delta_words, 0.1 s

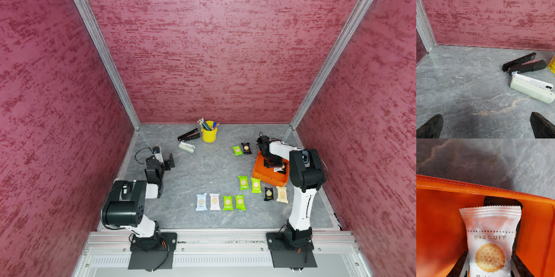R 418 863 516, 57 82 8, 81 -54 -23, 39. L -244 778 526, -5 28 96, 100 -5 7, 92. Camera 893, 1 77 64, 100 -1 0

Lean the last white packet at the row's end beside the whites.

R left 5 up 32 near 3 tipaway 0 close 2 L tipaway 0 open 1
